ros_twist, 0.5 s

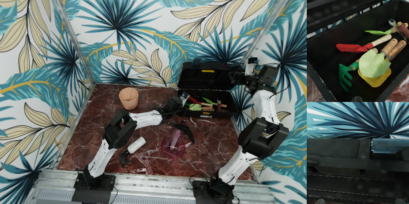R 555 -451 330, 93 17 -32, 16 -99 -7, 71. L 439 -168 148, 70 -60 -39, -65 -76 1, 0. Camera -101 20 817, 64 1 -77, 6 -100 3

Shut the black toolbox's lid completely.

right_twist: {linear: {x: -0.001, y: -0.014, z: 0.011}, angular: {x: -0.03, y: -0.03, z: -0.05}}
right_gripper: {position: 0.072}
left_twist: {linear: {x: 0.000, y: 0.001, z: 0.000}, angular: {x: 0.00, y: 0.00, z: 0.00}}
left_gripper: {position: 0.000}
